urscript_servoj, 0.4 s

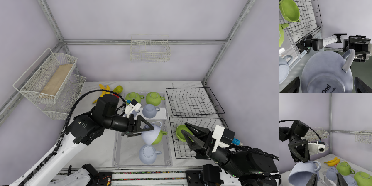R joints 76 21 37 -3 24 -4, 117 -112 393, 62 76 22, 78 -63 -1, 29. L joints -38 62 69 -42 52 -54, 138 26 333, -9 -93 -37, -16 -35 92, 77. Camera -55 59 796, 64 -1 -76, -1 -100 1
servoj([1.3213, 0.3582, 0.6525, -0.0585, 0.4231, -0.0748]) # right
rq_move(174) # right
servoj([-0.6546, 1.0901, 1.2123, -0.7395, 0.9043, -0.9453]) # left
rq_move(43) # left

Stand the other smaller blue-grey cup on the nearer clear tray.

servoj([0.6705, 0.4222, 0.8551, -0.6577, -0.2077, -0.0039]) # right
rq_move(173) # right
servoj([-0.7107, 1.1056, 1.3354, -1.1575, 0.6431, -0.5321]) # left
rq_move(154) # left
